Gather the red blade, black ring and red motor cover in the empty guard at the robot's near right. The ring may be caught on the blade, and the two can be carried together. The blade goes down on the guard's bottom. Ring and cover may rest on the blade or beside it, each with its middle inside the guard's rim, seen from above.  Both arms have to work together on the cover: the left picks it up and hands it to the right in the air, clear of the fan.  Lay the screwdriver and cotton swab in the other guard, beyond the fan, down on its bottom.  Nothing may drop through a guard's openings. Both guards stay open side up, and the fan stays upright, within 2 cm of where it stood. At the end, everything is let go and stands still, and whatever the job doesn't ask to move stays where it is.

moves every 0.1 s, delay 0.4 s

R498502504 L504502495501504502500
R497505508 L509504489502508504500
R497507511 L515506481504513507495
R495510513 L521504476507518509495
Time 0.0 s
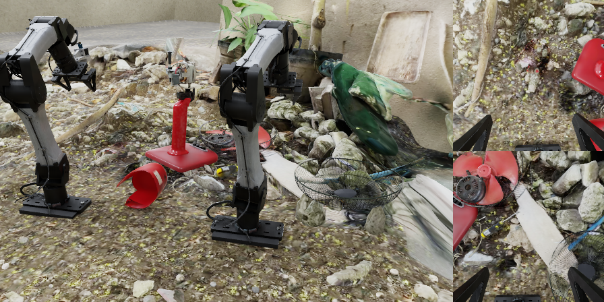C523 R539578526510588546598500478095 L372577564512587547598497479095

R494512517 L522504474509521511493
R494514520 L522505475510522512495
R493516523499502500500 L521506477510522513494
R493516525499503500500 L521507478510522513500
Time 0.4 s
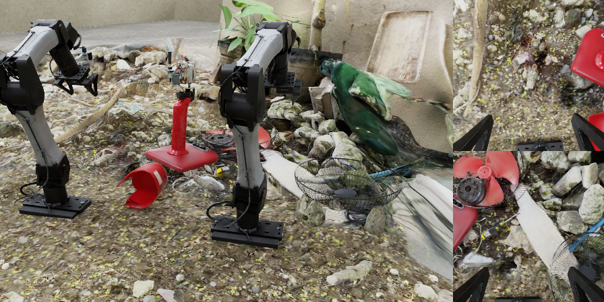C523 R538579528510588546598500478095 L376580560513588545596500471091

R493516526500503500494 L520506478510521513494
R493516527500504500494 L520507478510520513495
R493517527500504500495 L519506478510520513494
R493517527500503500500 L518507479510519513500
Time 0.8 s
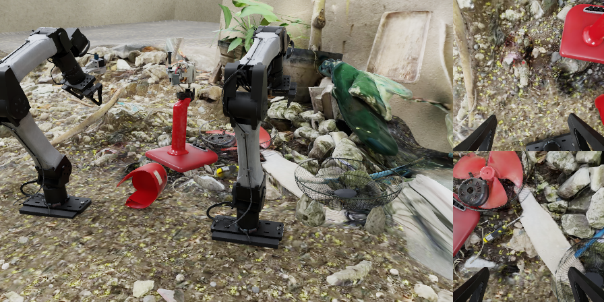C523 R535583533509588546598501479095 L385584549516587547585513448083

R493517527 L518507479510518512494
R493517527 L518508479510516512495
R492517527 L517508479509515511494
R491517527500503500500 L516508479509514511500
